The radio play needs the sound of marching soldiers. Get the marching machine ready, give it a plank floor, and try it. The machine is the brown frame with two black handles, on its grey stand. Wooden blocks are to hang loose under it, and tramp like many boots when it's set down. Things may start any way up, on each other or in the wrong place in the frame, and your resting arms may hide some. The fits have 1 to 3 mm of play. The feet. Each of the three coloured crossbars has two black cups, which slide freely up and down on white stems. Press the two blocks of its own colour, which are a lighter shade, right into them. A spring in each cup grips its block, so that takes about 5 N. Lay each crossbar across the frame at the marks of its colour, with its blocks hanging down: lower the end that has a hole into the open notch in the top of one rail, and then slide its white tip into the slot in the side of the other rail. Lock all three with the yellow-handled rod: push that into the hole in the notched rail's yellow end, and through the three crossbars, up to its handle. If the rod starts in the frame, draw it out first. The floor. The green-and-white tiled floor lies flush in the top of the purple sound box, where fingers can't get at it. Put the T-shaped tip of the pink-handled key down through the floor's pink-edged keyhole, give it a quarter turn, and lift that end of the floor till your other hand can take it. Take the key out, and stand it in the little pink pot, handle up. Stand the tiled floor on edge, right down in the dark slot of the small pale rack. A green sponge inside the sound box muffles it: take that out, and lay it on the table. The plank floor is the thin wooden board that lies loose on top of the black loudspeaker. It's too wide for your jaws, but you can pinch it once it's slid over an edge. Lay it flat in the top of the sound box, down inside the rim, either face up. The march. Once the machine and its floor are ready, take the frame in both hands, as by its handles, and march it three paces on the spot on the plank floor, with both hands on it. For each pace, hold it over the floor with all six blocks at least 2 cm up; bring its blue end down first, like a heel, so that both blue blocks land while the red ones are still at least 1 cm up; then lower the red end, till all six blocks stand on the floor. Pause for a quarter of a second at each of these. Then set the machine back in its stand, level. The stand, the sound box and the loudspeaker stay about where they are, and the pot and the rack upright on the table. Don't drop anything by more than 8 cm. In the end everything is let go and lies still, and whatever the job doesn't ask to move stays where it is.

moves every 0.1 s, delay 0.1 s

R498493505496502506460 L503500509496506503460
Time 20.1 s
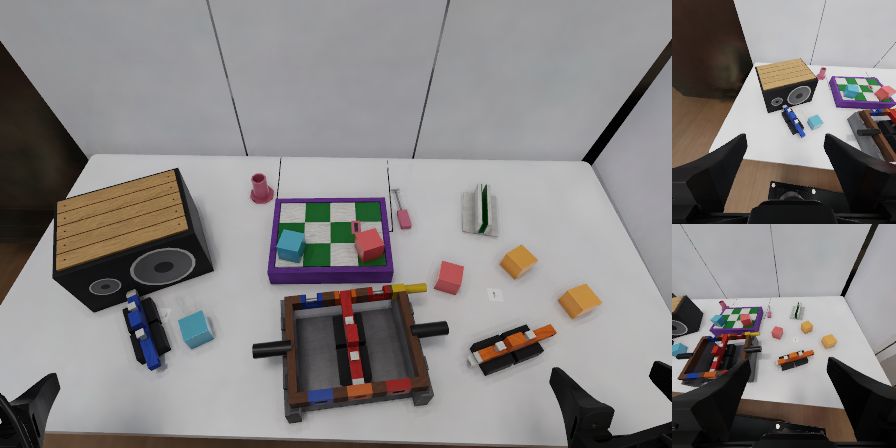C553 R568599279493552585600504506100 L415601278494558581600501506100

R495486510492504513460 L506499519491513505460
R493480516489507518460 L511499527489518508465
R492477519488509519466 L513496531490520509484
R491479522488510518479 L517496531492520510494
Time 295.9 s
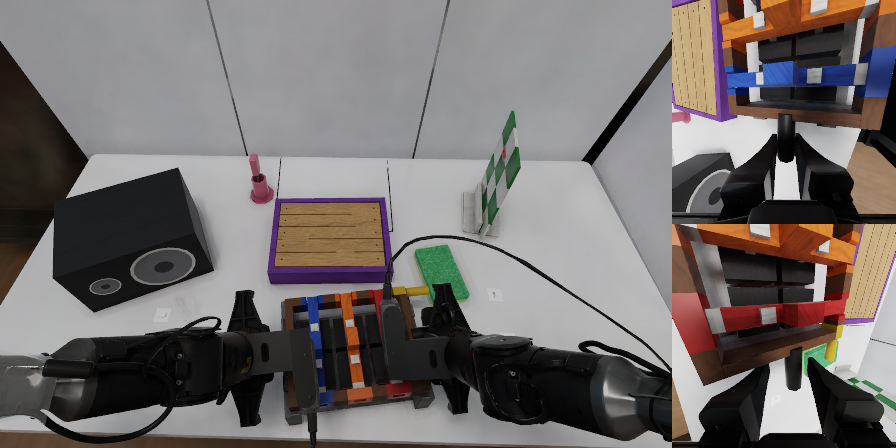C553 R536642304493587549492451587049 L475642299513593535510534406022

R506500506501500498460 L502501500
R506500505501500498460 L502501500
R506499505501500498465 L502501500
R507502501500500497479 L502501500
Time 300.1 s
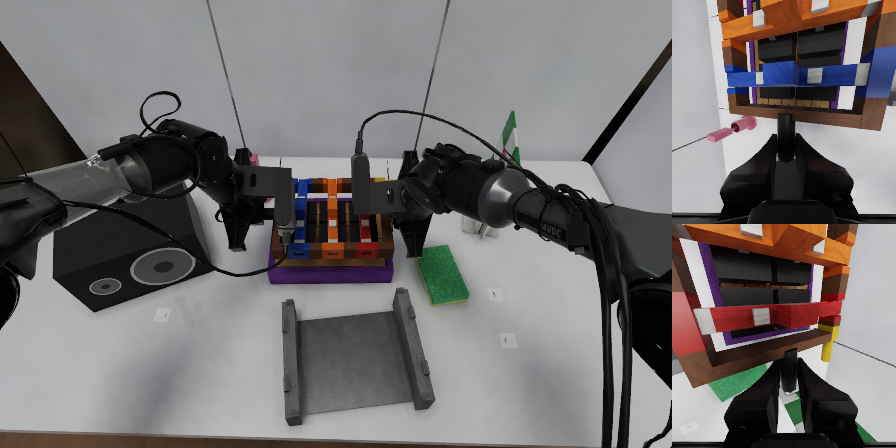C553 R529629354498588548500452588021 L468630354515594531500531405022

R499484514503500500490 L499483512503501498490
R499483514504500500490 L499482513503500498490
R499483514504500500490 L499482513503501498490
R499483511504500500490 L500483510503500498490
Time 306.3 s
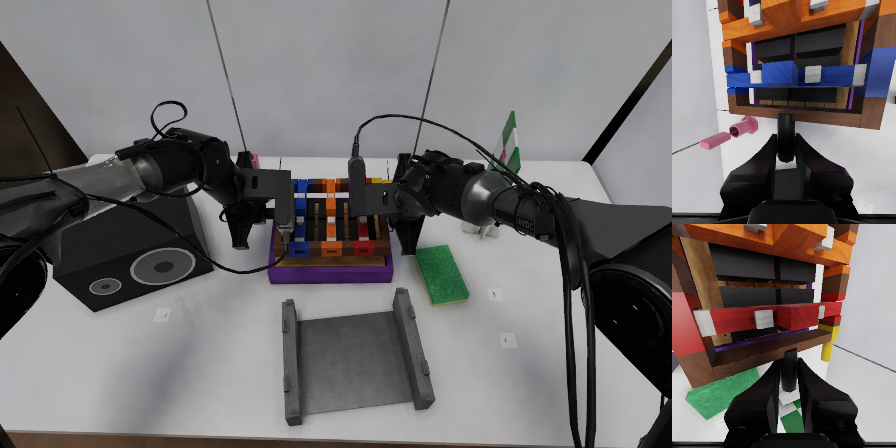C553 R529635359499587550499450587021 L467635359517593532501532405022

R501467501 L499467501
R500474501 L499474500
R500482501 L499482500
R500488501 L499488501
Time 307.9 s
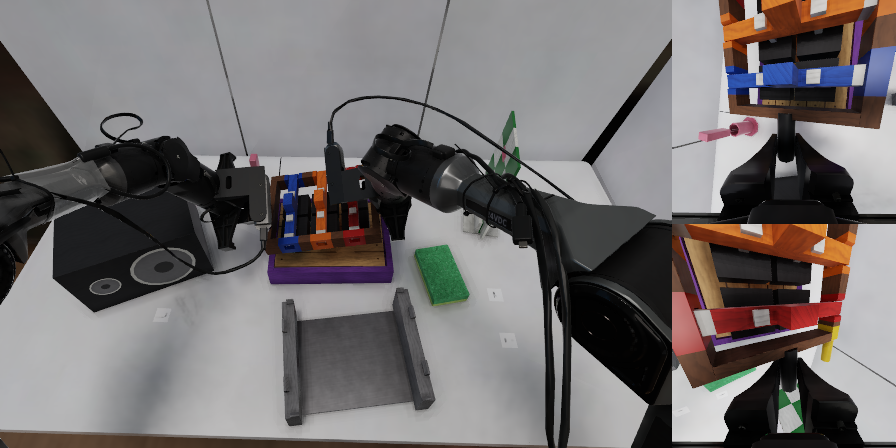C553 R524624360513586550491451586021 L464635359533588533506533406022

R500504501 L501508501
R501505500 L501508500
R501505500 L501508500
R501505500 L501508500
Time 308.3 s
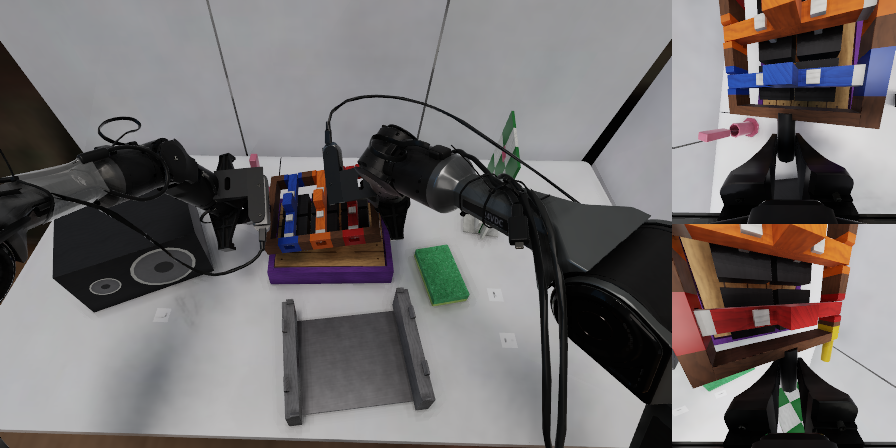C553 R524624360514585551490450586021 L464636359535588534507533406022

R500504500 L501507499
R500503500 L501506499
R504510500500500504490 L503502499499500504490
R508515500499500508490 L505500499499500508490
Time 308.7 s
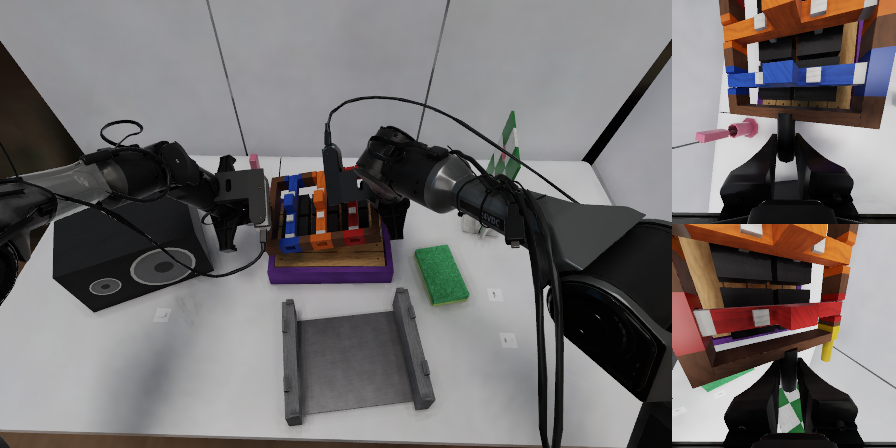C553 R524625360515585551490450586021 L464637359535587534507534406022

R508518500499500510490 L506497499499500509490
R506512500500500508490 L505496499499500507490
R505509499500500507490 L504495499499500507490
R504509499500500507490 L503495499499501507490
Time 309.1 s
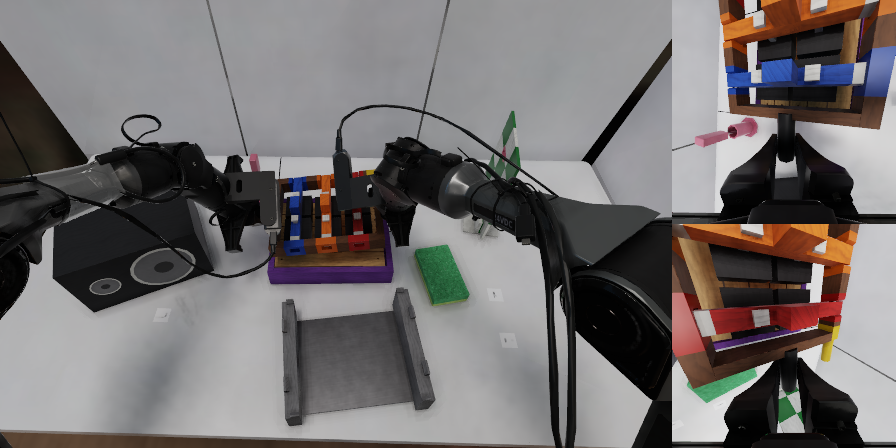C553 R527630360509586551493450586021 L466637359527590534505534406022

R504510499500500507490 L503496499499500507490
R503510499499500507490 L502496499499500506490
R503509499499500507490 L502496499498500506490
R503509499499500507490 L502497499498500506490
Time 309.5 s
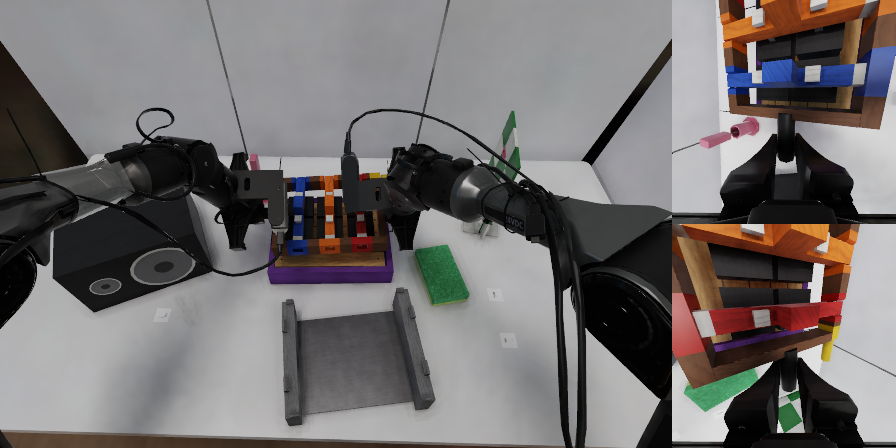C553 R528632360504586551496449586021 L467636359522591534503534406022

R503509499500500506490 L502497499499500506490
R502506499500499505490 L501499498499500504490
R501504499500500503490
R501502498
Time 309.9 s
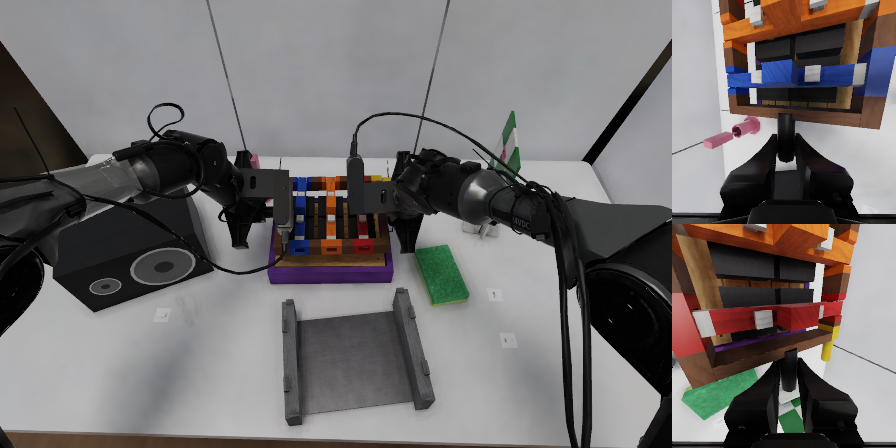C553 R529634360501586551499449586021 L467635359518592534501534406022

R501501499
R500502498
R500502498
hold
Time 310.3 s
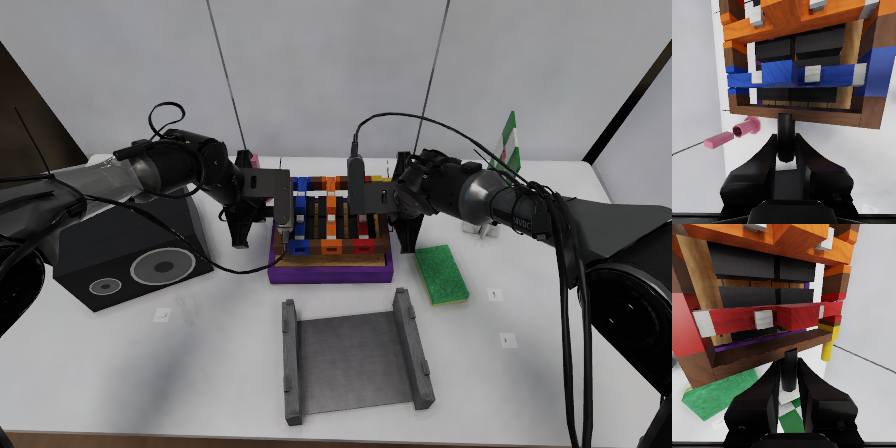C553 R529634360500586551499449586021 L467635359518592534501534406022

hold
hold
hold
hold
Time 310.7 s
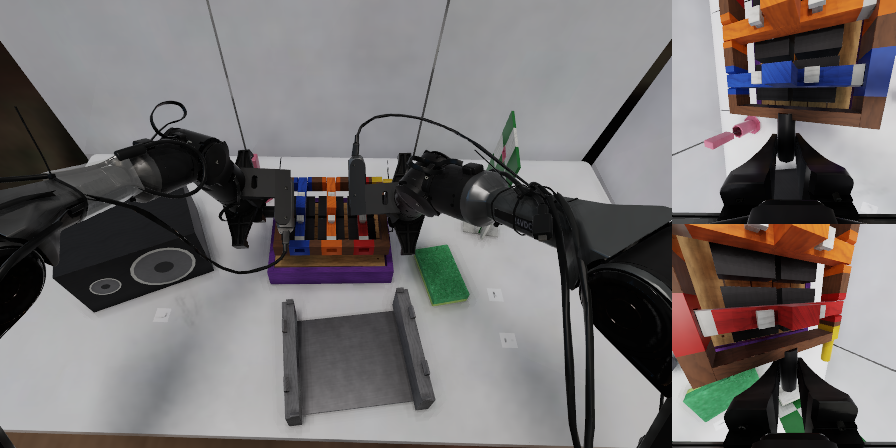C553 R529635360499586550500450586021 L467635359517593534500534406022

R500490500 L499491500
R499481499 L499481500
R499473500 L499474499
R499467501 L499470499
R498473501 L499476499
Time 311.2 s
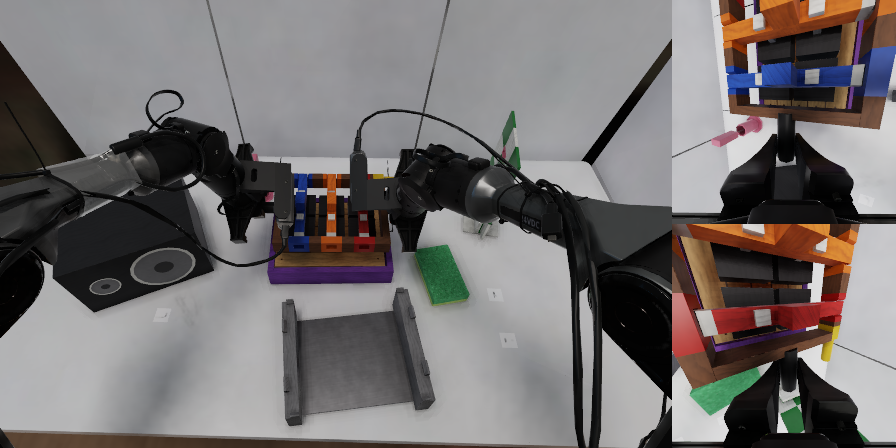C553 R529632359499587549501451587021 L467632359516593532499533406021

R498480502 L499483500
R499487502 L499490500
R499490503 L498492500
R498489503 L498492501
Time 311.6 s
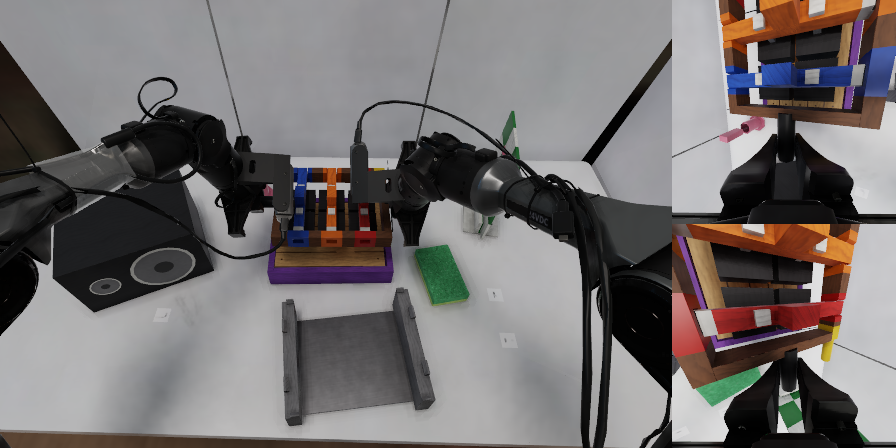C553 R529628359499587549501451587021 L467628359516593532499532405021

R498489503 L499493501
R499491502 L499494501
R500495501 L499496501
R496497501501499495490 L495511501500500494490
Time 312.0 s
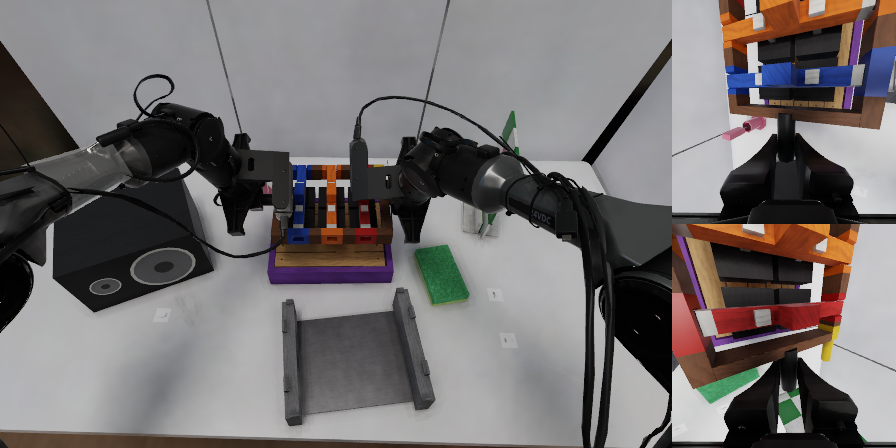C553 R529626360499587550500450587021 L467626359517593533500533406022

R491498500501499489490 L492524501501500489490
R488499500501500485490 L491534501501500485490
R486501501501500484490 L491537502501500484490
R490502502501500488490 L494527503501500488490
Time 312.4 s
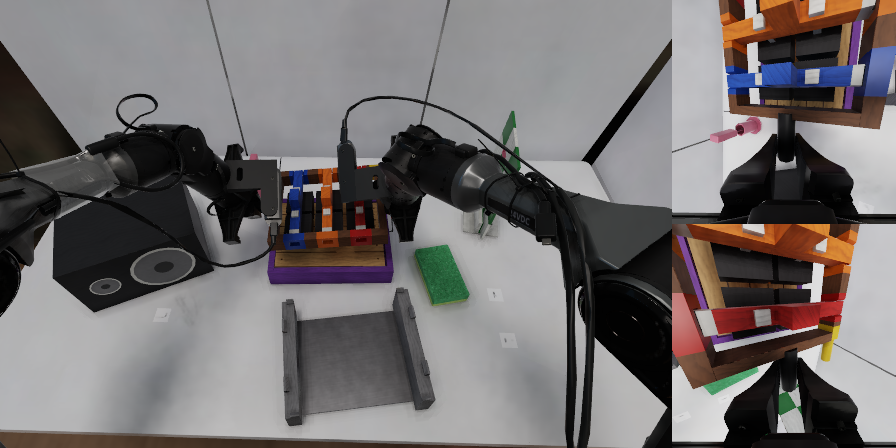C553 R527625359507587549495451587021 L466631358525591532503533406022

R495502502501499493490 L498517503501500494490
R499503502501499497490 L500510502
R500504502 L500508501
R499504501 L501508500
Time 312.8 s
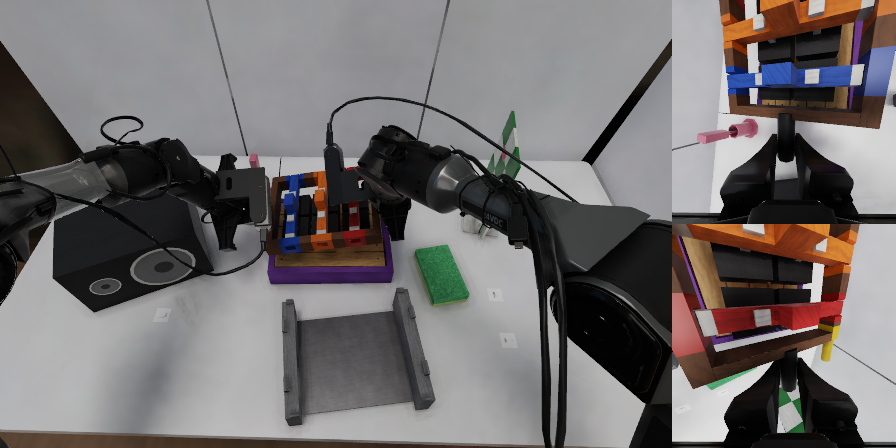C553 R525625359515585550491451587021 L464636359534588533506533406022

R499504501 L500507500
R499504501 L500507500
R499504501 L500507500
R499503500 L500506500
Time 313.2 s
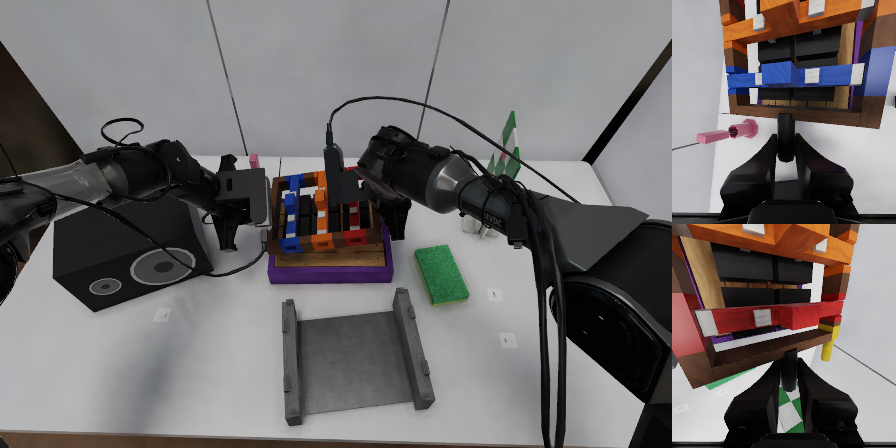C553 R525625360516585550490450586021 L465636359535588534507533406021

R503510500499500504490 L502502499499500504490
R506515500499500508490 L504500499499500508490
R508517501499500510490 L505498499499500509490
R507511500499500508490 L505496500499500507490
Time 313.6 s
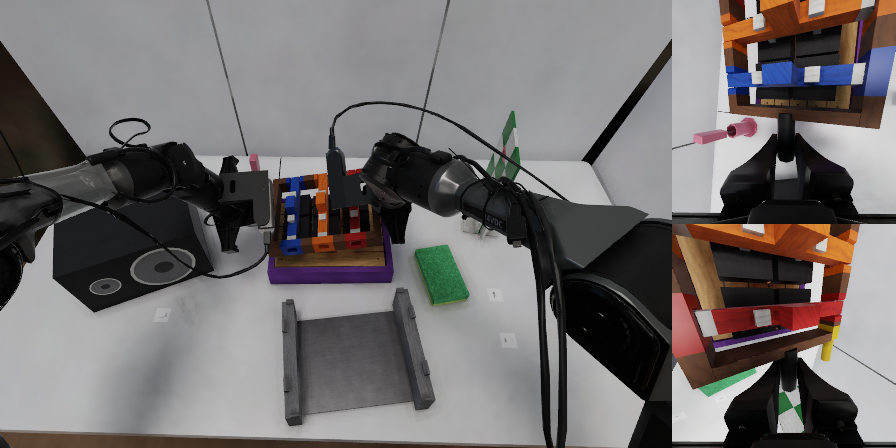C553 R525628360512585551492450586021 L465637359531589534506533406022

R505508499500500507490 L504495500499500507490
R505508499500500507490 L503495500499501506490
R504509498499500507490 L503496499499501506490
R504508499499500507490 L503496499499500506490
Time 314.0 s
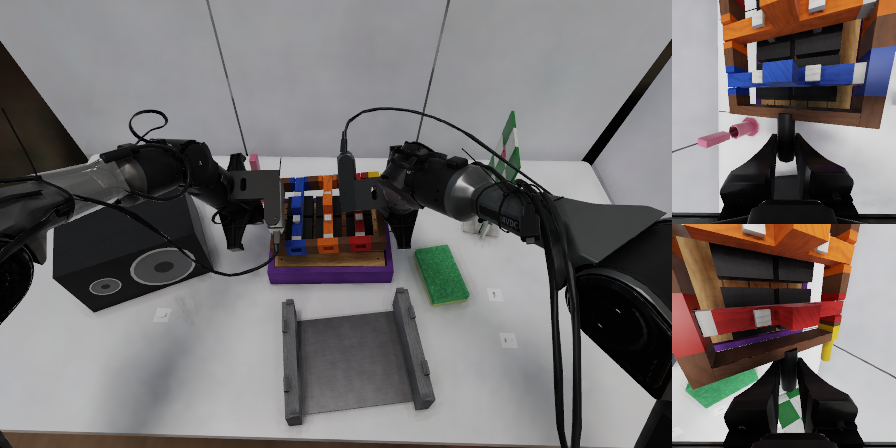C553 R527631360507586551495449586021 L466637359525591534503534406021

R503508499499500507490 L502496499499500506490
R503509499499500507490 L502496499499500507490
R503508498499500506490 L502497499499500506490
R502505498499500505490 L502498499499500504490
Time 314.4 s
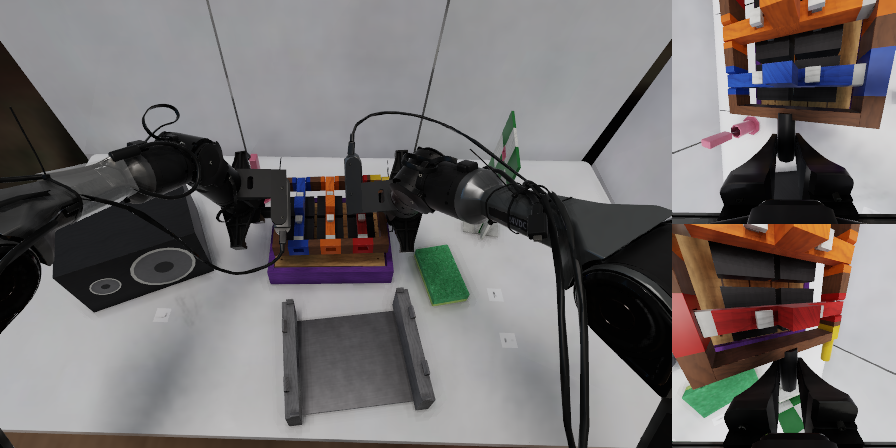C553 R528634361501586551498449586021 L467635359519592534502534406022

R502502498
R501501498
R501501498
R501501498
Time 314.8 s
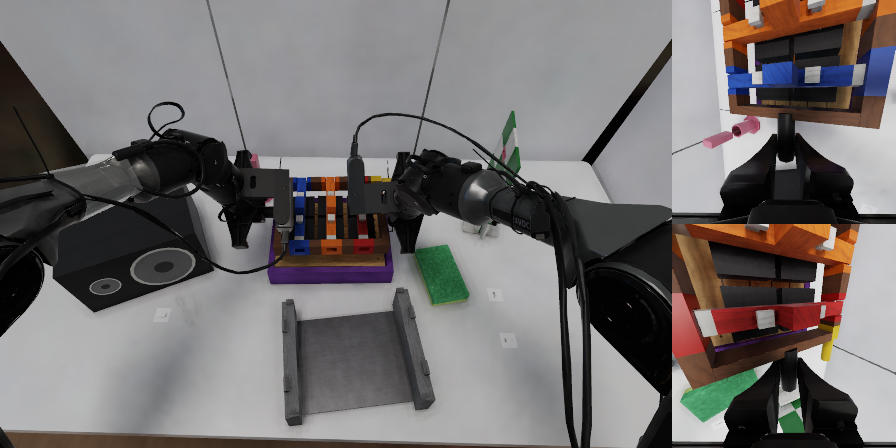C553 R528635361500586551499449586021 L467635359517593534501534406022

R501500498
hold
hold
hold
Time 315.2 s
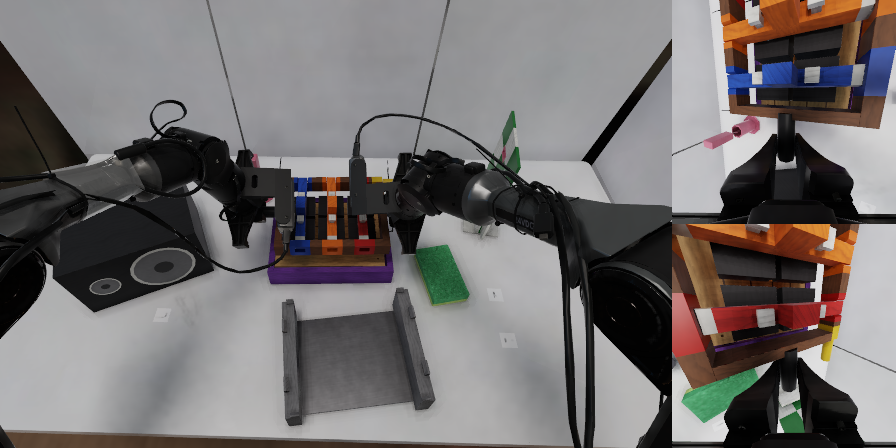C553 R529635360498586550499450586021 L467635359517593533501534406022

hold
hold
R499484498 L499485499
R498469496 L499470498
R501467490 L500468490
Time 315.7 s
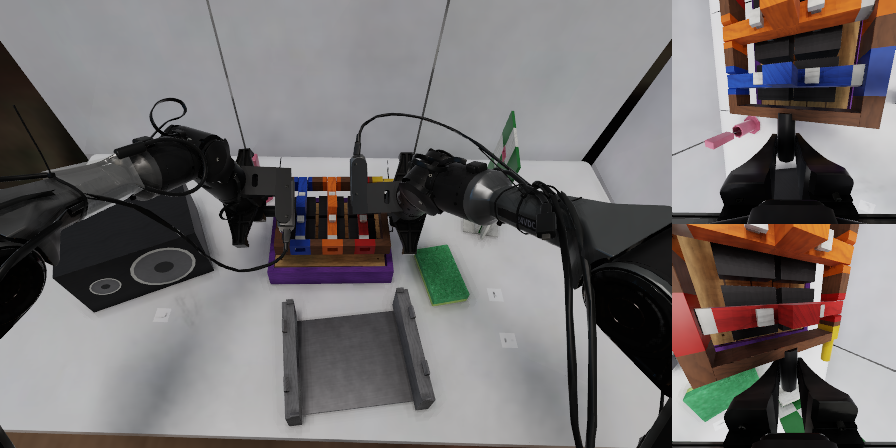C553 R529634360498587550500450587021 L468633359517593533500533406021

R502471485501499499490 L501472483
R503480476 L502482472501498499490
R503489468501498500490 L503490463
R503494469 L503495463
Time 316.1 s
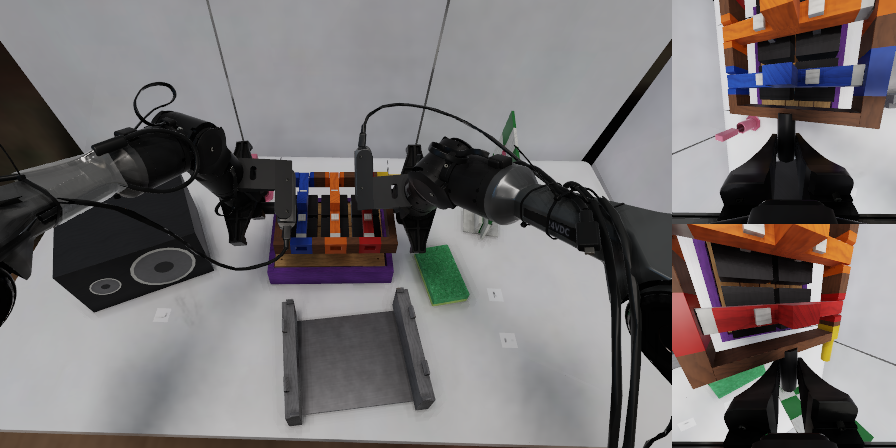C553 R530627353498587549500451587021 L469626352517593532500532405022

R503495470502497500490 L504496464502497500490
R504494470503497500490 L504495464503497500490
R504494467503497500490 L505495461503497500490
R502494475503498500490 L503496470503498499490
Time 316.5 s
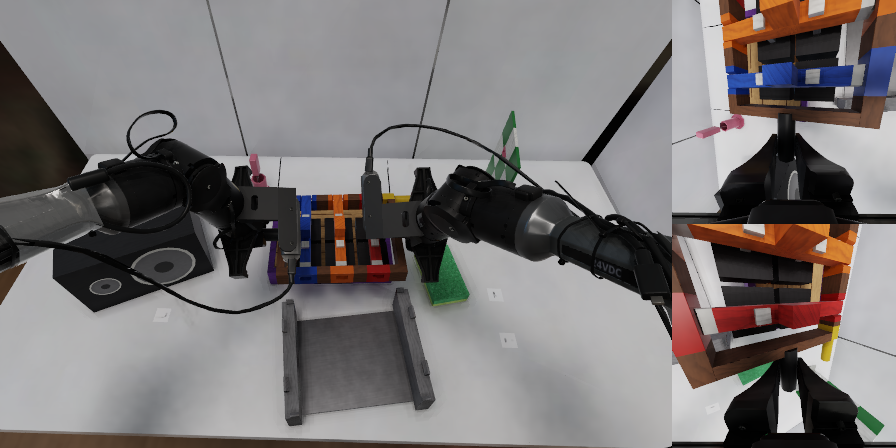C553 R532626341497588548498452588021 L471626338516594531503531405021

R502495475502498500490 L502497470502498499490
R503495472502498500490 L504497467502498499490
R504496467502497500490 L504496462502497500490
R503495474503498500490 L503496470503498500490
